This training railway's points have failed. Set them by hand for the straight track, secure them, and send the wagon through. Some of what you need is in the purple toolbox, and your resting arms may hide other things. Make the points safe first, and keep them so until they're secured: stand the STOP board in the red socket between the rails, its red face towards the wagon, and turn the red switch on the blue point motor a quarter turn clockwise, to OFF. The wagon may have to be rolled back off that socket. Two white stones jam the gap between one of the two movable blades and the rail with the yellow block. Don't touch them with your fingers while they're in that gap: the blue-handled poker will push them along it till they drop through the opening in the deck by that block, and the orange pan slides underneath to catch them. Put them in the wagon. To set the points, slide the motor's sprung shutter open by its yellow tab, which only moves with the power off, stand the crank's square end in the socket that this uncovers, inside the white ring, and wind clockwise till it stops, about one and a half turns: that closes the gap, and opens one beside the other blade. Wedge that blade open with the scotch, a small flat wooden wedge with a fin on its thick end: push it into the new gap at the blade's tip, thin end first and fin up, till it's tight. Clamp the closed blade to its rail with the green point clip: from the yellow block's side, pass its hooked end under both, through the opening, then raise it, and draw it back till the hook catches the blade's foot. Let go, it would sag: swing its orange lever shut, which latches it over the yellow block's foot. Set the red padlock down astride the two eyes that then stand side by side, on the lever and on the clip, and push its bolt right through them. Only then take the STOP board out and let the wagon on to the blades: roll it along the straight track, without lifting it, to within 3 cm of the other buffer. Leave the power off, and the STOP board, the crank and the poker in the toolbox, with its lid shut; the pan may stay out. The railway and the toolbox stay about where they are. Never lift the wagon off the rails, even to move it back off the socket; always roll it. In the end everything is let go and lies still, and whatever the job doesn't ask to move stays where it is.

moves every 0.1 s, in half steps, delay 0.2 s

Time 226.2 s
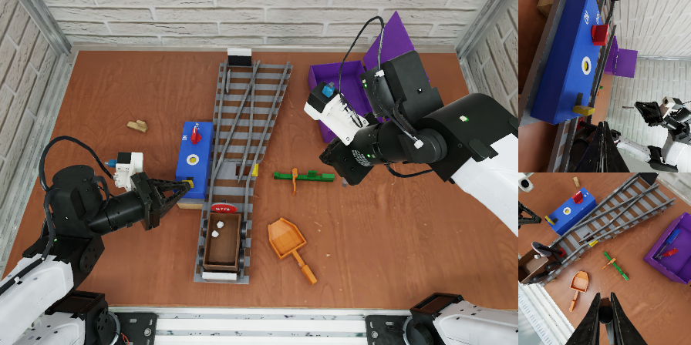C564 R536630322459586532568506573014 L472649316581530550524405519000

R425466543517506511490
R418466542517506511490
R403464543517504511490
R417466537516504512490
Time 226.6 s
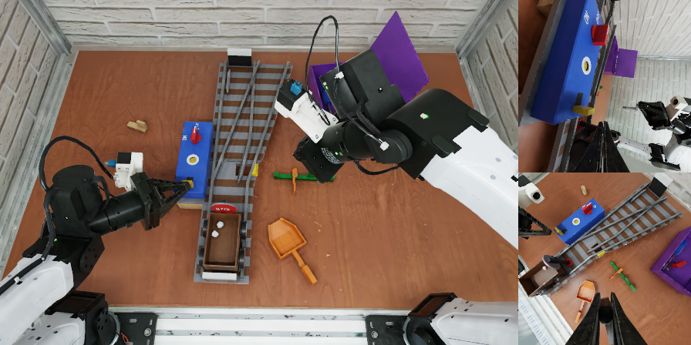C564 R524629323458585533567504574014 L472649316581530550524405519000

R421466539516506512490
R418466540516506512490
R397462541516504512490
R416466536516502512490
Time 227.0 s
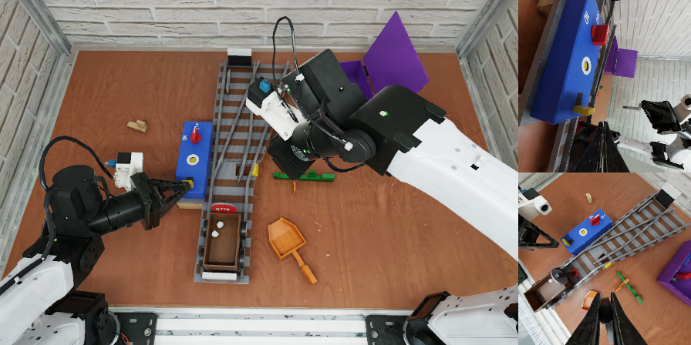C564 R512629325457584534566503575014 L472649316581530550524405519000

R419468535516504512490
R416468536516504512490
R396466538516502512490
R414470531513502513490
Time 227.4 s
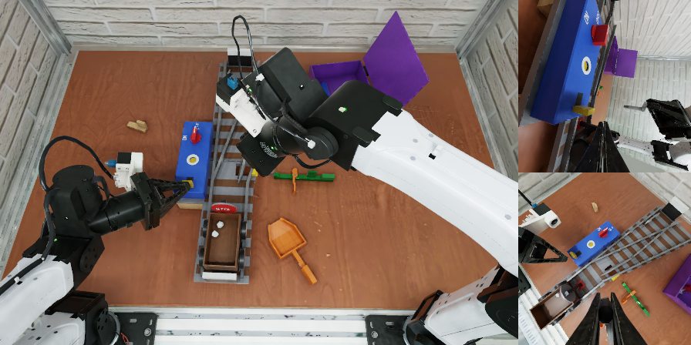C564 R501628327456583535565502576014 L472649316581530550524405519000

R425482530511504511490
R435486530511504511490
R431488532513504510490
R434488529511504511490
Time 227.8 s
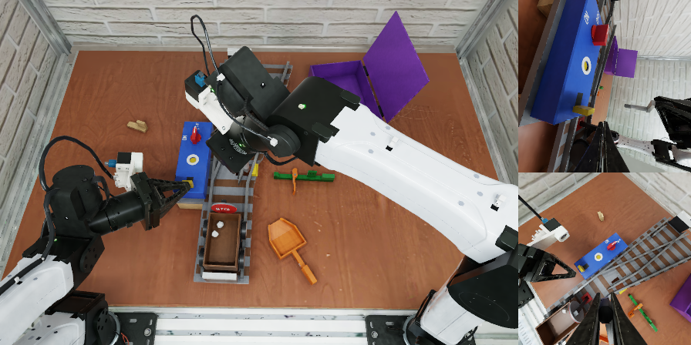C564 R491628328455582536564502577014 L472649316581530550524405519000

R449482526511504511490
R458482528511504511490
R461484527513504513490
R461488527513504513490
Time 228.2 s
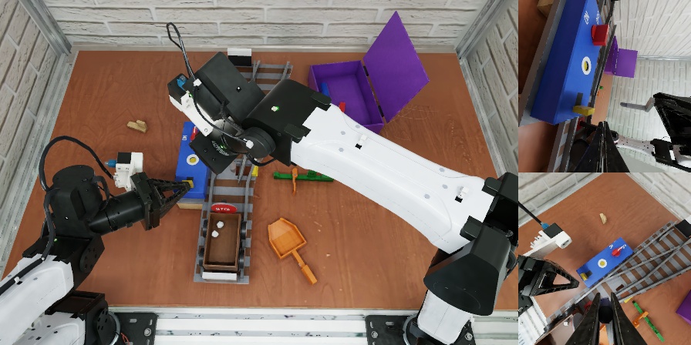C564 R484631329455582536564501577014 L472649316581530550524405519000

R460492525510502513490
R461496523510502510490
R463502524508502509490
R463504521508502509490
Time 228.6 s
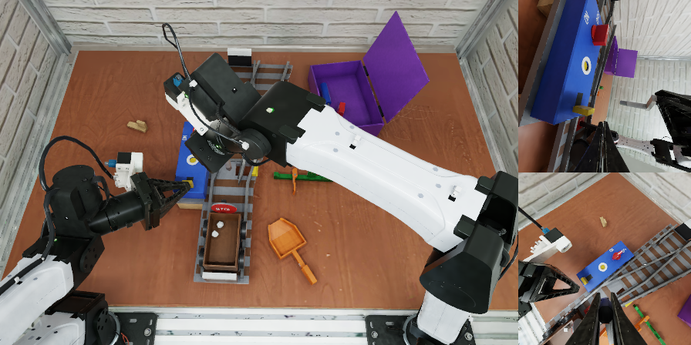C564 R482631330454581538564500577014 L472649316581530550524405519000

R465496521508502509490
R470488519509502512490
R472486519510504510490
R474484520510504510490
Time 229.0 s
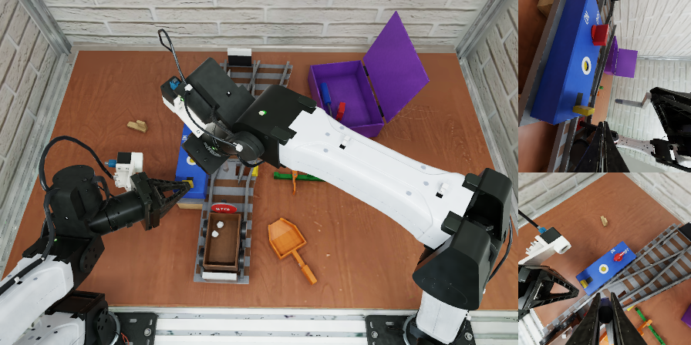C564 R481634331455581537564500577014 L472649316581530550524405519000

R475486519508502509490
R476486517508502509490
R476488517508502509490
R476488517508502509490
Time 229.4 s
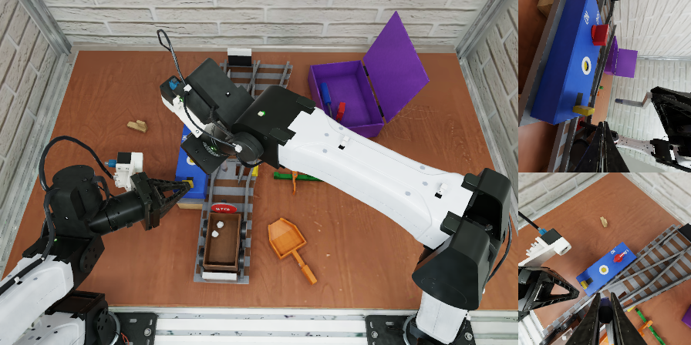C564 R480633331454581538564500577014 L472649316581530550524405519000

R476488517508502509490
R476488517508502509490
R476488517508502509490
R479490517507502508490
R484490513505502507490
R491490508
R493486505
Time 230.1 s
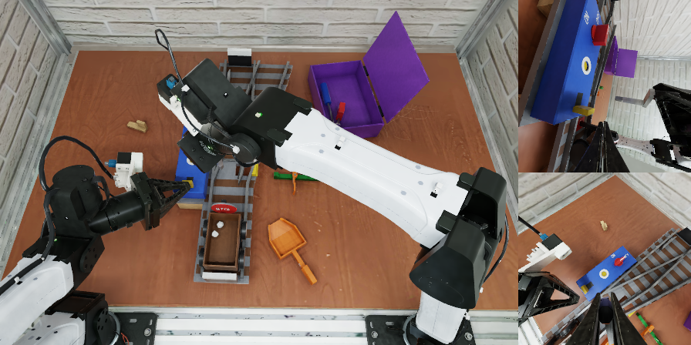C564 R478633332453579540565500576014 L472649316581530550524405519000

R495486506
R495488503
R498488503
R498488503
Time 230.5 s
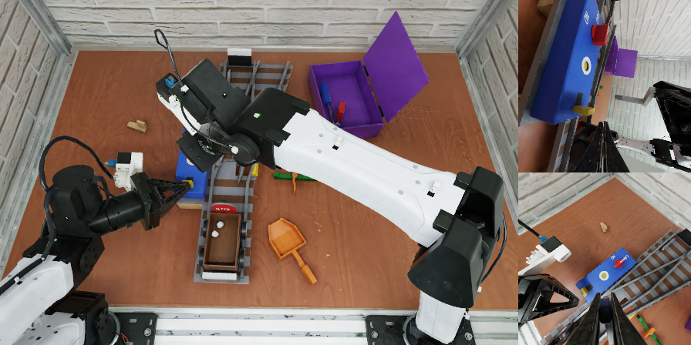C564 R478633333452578541565500576014 L472649316581530550524405519000

R498488503
R498488503
R496488502
R498488503
R498490503
R498490503
R498490503
R498490503
R498490503 L501514496
R498490503 L500530490
R498490503 L500544490
R498490503 L502546494
R499490502 L502522501
R499494502 L503500512508500499500
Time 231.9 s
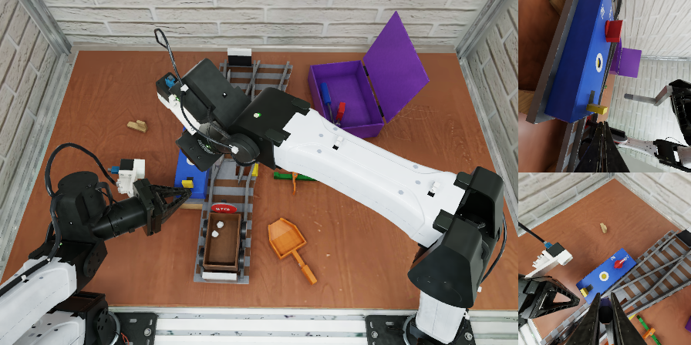C564 R477633333452578541565500576014 L472655315581532549524405521000

L503488522510500497500
L503492525506500499500
L503490528506500499500
L502480530508500499500
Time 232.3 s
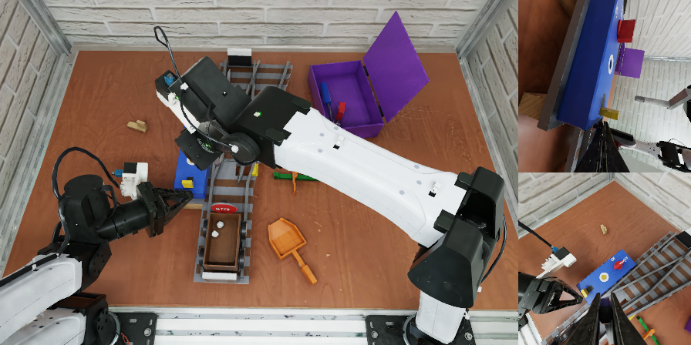C564 R477632333452577541565500576014 L472658315581532549524406522000

L500478536511498499500
L498478542513496500500
L496478548513494503500
L492478549515490504500
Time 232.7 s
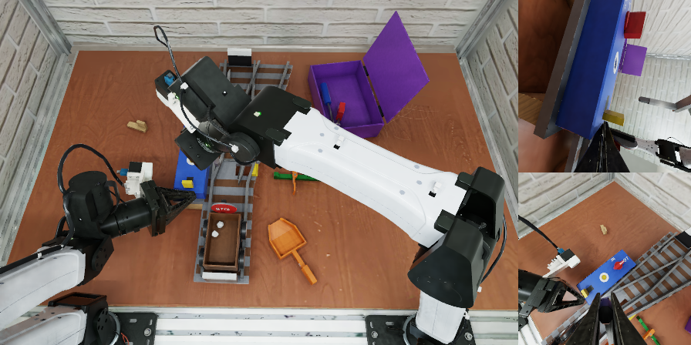C564 R477632333452577541565500576014 L473659315584532545523406524000

L489478550515486507500
L487478548517484508500
L484478549517484508500
L484478549517484508500
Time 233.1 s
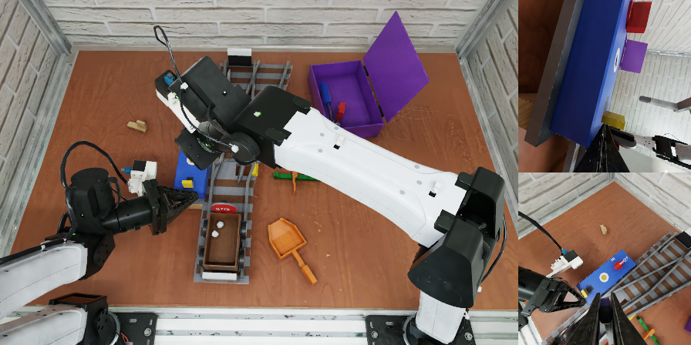C564 R477632333452577541565500576014 L474659315586530541522406524000

L484478549517484508500
L484478549517484508500
L484478549517484508500
L484478549517484508500
L484478549517484508500
L484478549517484508500
L484478549518484506500
L484478549518484506500
L484478549518484506500
L500500500500500500500
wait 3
L494492501505494504500
L486478499514486508500
L482472496518482509500
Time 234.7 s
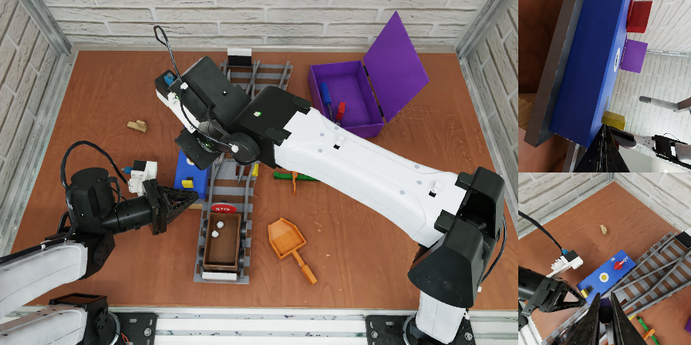C564 R477632333452577541565500576014 L474659315586530541522406525000

L487484494512486507500
L492508494499492504500
L498522493490496503500
L499520492492498501500
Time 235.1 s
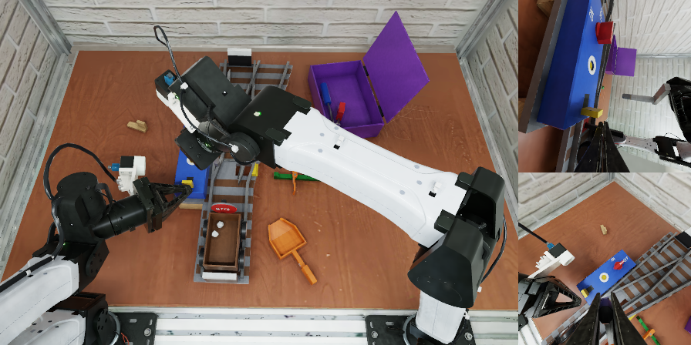C564 R477632333452577541565500576014 L472652316582527550523404515000

L501516493493500502500
L502514491494500501500
L502512491
L503510492
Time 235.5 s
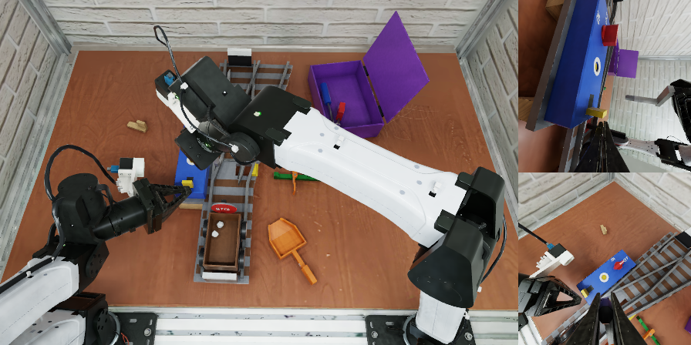C564 R477632333452577541565500576014 L471654316581529552524404517000

L503510492
L503510492
L503510492
L503510492
L503510492
L503510492
L503510492
L503506492
L504502495
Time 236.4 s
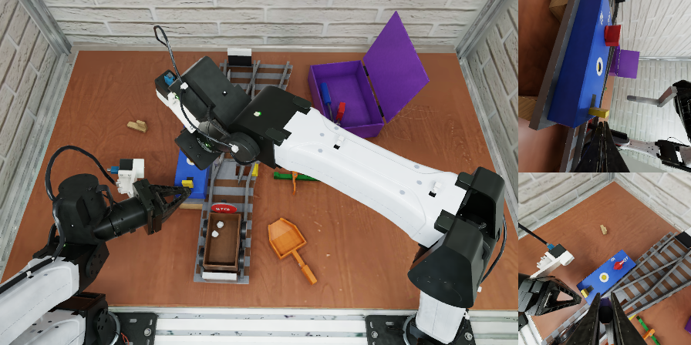C564 R477632333452577541565500576014 L471655316580530552524405518000

hold
hold
hold
L498496506
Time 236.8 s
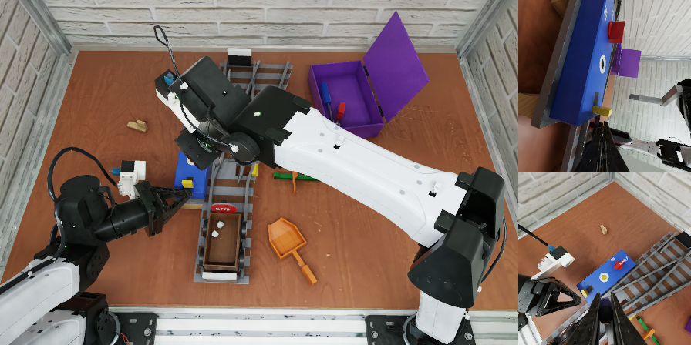C564 R477632333452577541565500576014 L472655315581530551524405519000

L497494513
L497494520
L499490527
L498482532
L498476534508502499500
L499476530510502497500
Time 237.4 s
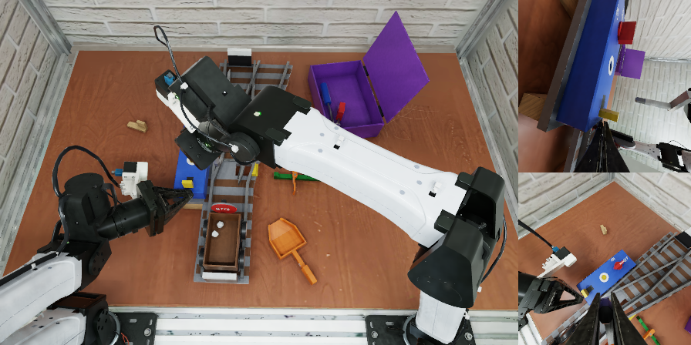C564 R477632333452577541565500576014 L472658316581533549524406523000

L499478530510502497500
L498478532511502499500
L496478535511500499500
L494478531512498501500
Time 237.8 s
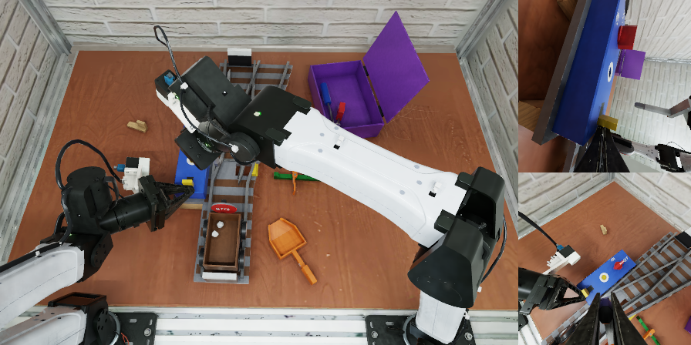C564 R477632333452577541565500576014 L472658318581533548524406524000

L493478525512498501500
L493478522512496501500
L493478522512496501500
L491478524512496501500
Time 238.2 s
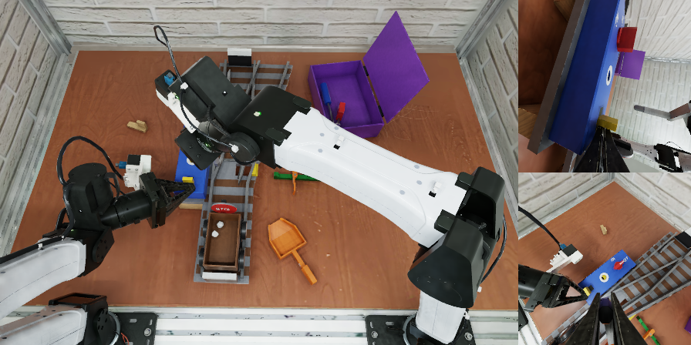C564 R477632333452577541565500576014 L473658319582532547523406524000

L491478524512496501500
L491478524512496501500
L491478524512496501500
L493478522512496501500
L493480522512498501500
L495484516509498502500
L496486515509498502500
L497488513507498501500
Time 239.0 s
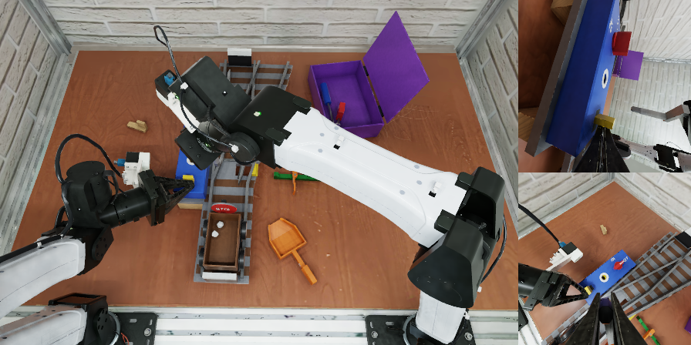C564 R477632333452577541565500576014 L472657321582531548523405522000

L497488513507498501500
L497488513507498501500
L497488513507498501500
L497488513507498501500
L497488513507498501500
L497488510507500501500
L498488509507500501500
L498490506506500499500
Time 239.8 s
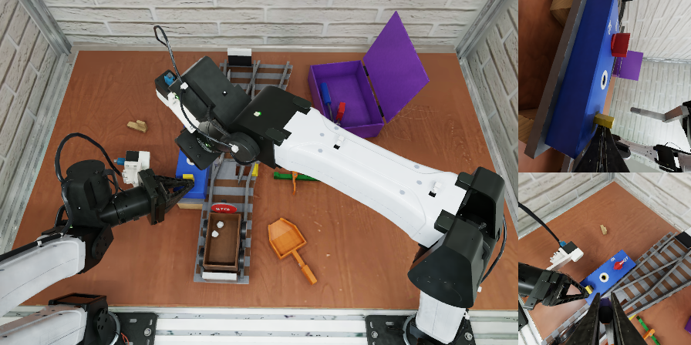C564 R477632333452577541565500576014 L472656321582531548523405522000

L499492504
L499494504
L499494504
L499494504
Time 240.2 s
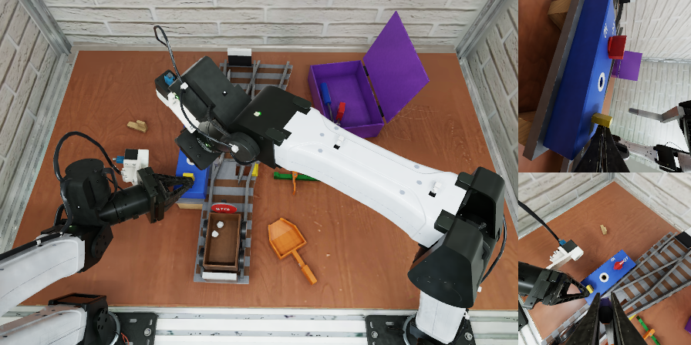C564 R477632333452577541565500576014 L472656322582531549524405521000

L499494504
L499494504
L500494503
L499494504
L500494503
L500494503
L500494503
R501500498 L499494502
L500494503
L500494503
L499494502
L499494502
L499494502
L499494502
L499494502
L500494503
L500494503
L500494503
L500494503
L500494503
L499496502
L499496502
L499496502
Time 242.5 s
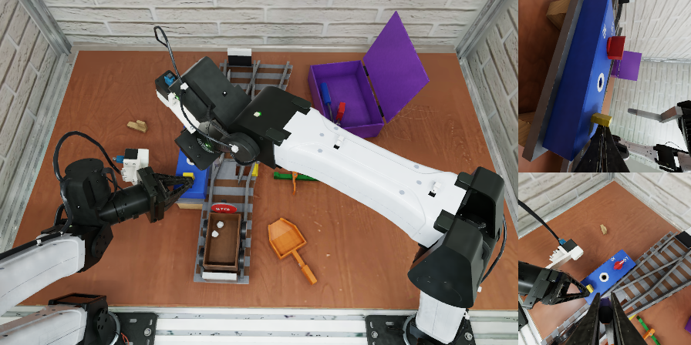C564 R477632333452577541565500576015 L472656322582531549523405520000

L500496503
L500496503
R479498504500484500490 L500496503
R460500509502470501490 L499496502
R442500515500456503490 L500496503
R430514514500448500490 L500496503
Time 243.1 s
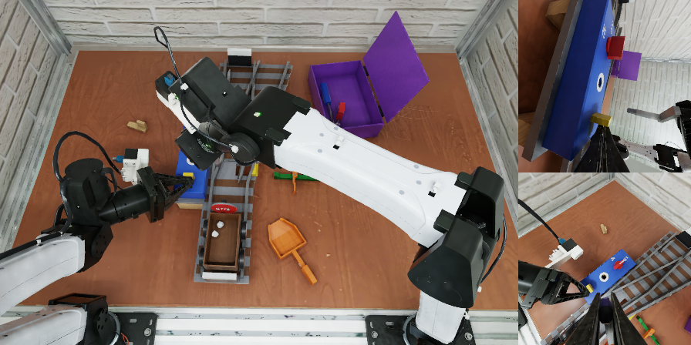C564 R476631333451577541564500577014 L472655322582530549523405520000

R436530510497444498490 L500496503
R445534502497446495490 L500496503
R458532492494454495490 L500496503
R470534489494462495490 L500496503
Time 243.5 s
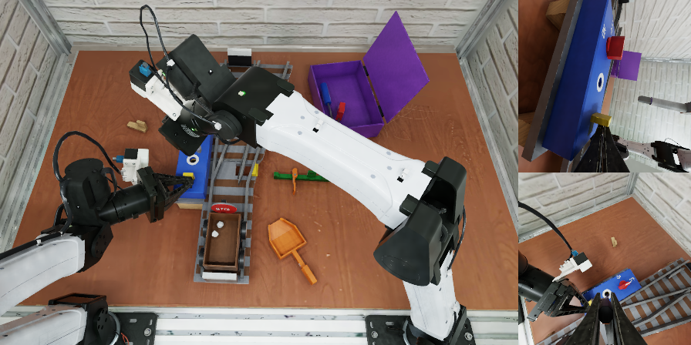C564 R466630338441574532547499588014 L472655322582530549523405520000

R477538487494470495490 L499496502
R482542491494476495490 L499496502
R486540492494482495490
R489538494492486497490
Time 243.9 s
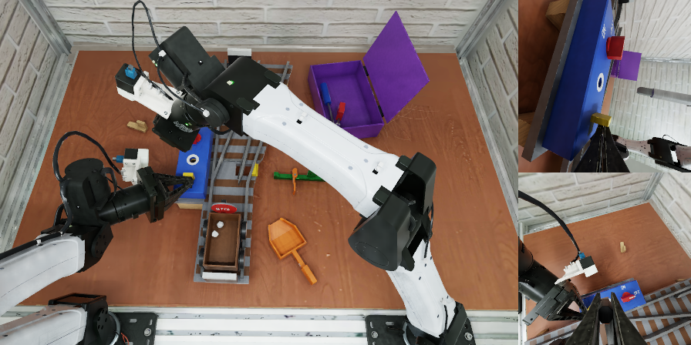C564 R462631338437574523533498594014 L472655322582530549523405520000

R492536497494490498490
R491536498496490499490
R491542498496492499490
R491540498496492499490
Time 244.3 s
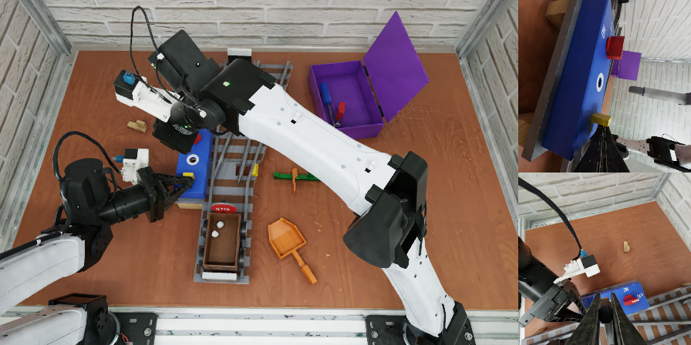C564 R461634337437575520529499596014 L472655322582530549523405520000

R491530498496492499490
R490516500496492502490
R490514500498492503490
R490514500498494503490
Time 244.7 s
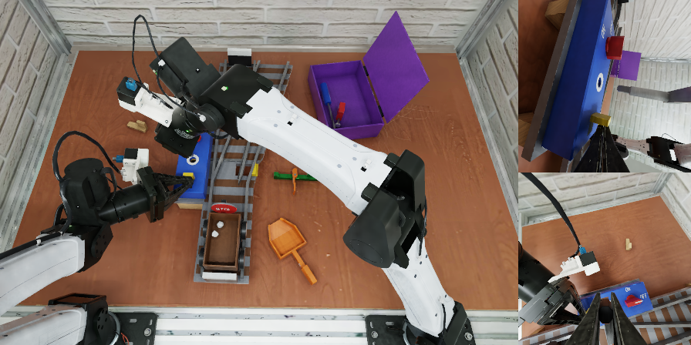C564 R461637337438576519529499596014 L472655322582530549523405520000

R492514501497494500490
R493516499497494500490
R493516499497494500490
R493516499497494500490
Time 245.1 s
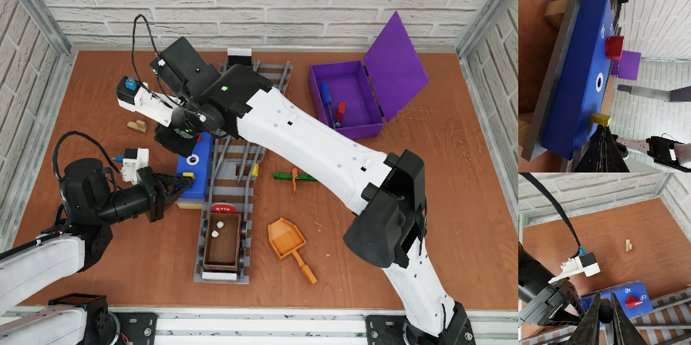C564 R461637337438576519528499596014 L472655322582530549523405520000

R493516499497494500490
R493516499497494500490
R493516499497494500490
R493516499497494500490
R494514501
R496508502
hold
R497498500
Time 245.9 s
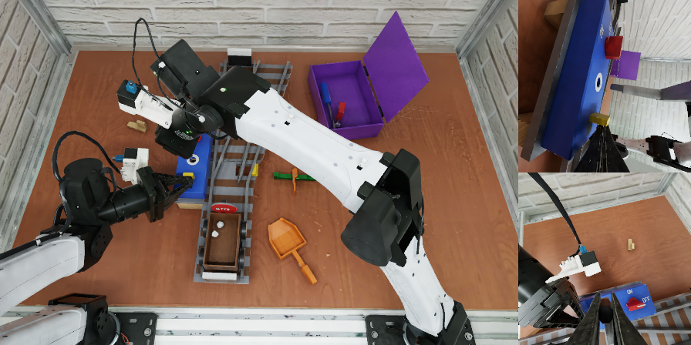C564 R460639337438576517526500597014 L472655322582530549523405519000

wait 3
R496506502
R498512503
R498516503
R500524503
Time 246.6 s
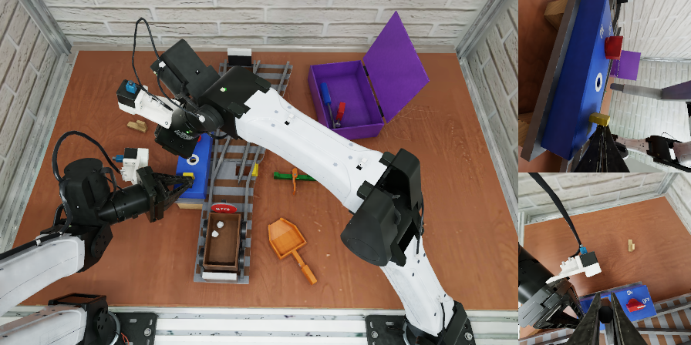C564 R460639337437576516526500597014 L472655322582530549523405519000

R502528501497498498490
R502524501
R502518501
R500518500
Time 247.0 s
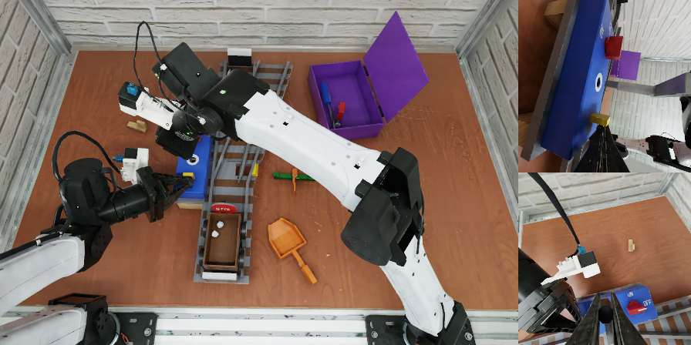C564 R460641338437576516525500597014 L472655322582530549523405519000

R501520498
R501518498
R501518498
R501518498
R501518498
R502516497
R502516497
R502516497
R502516497
R502516497
R501516498
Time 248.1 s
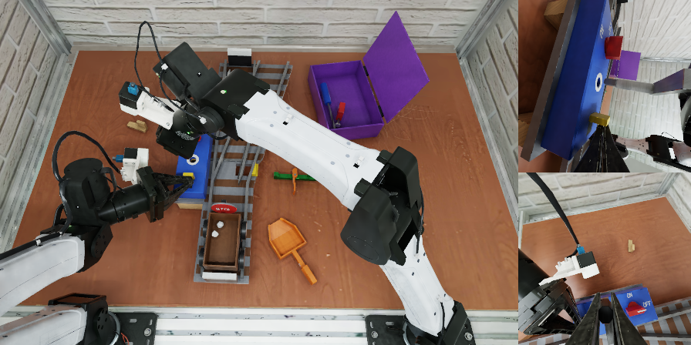C564 R460641338436575516525500597014 L472655322582530549523405519000

R501512498
R501510498
R501510498
R501510498
